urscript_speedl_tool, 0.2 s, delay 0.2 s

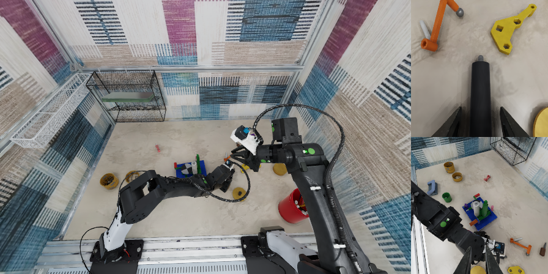R 97 473 298, -76 55 34, 41 1 91, 15. L 104 778 341, 51 72 48, 76 -11 -64, 45. Camera 794, -1 78 62, 100 1 0

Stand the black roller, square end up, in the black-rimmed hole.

speedl(in_tool([0.000, 0.000, 0.000, 0.00, 0.00, 0.00]), a=5) # right
rq_move(210) # right
speedl(in_tool([0.000, -0.002, 0.001, 0.00, 0.00, 0.00]), a=5) # left
rq_move(127) # left
